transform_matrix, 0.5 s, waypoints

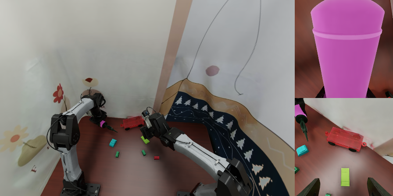R 309 -22 201, 58 50 -65, 65 -76 -1, 68. L 388 309 77, 0 0 -100, 91 -42 0, 43. Camera -94 -54 865, 69 5 -72, 7 -100 1
right matrix: 0.494 0.652 0.575 0.309 0.419 -0.758 0.500 -0.022 0.762 -0.006 -0.648 0.201; gripper: 0.068
left matrix: 0.419 0.908 -0.002 0.388 0.908 -0.419 0.001 0.309 0.000 -0.002 -1.000 0.077; gripper: 0.043

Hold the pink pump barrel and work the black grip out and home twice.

right matrix: 0.313 0.825 0.470 0.316 0.462 -0.565 0.684 0.091 0.830 0.003 -0.558 0.159; gripper: 0.061
left matrix: 0.419 0.908 -0.006 0.387 0.908 -0.419 0.001 0.309 -0.002 -0.006 -1.000 0.076; gripper: 0.030
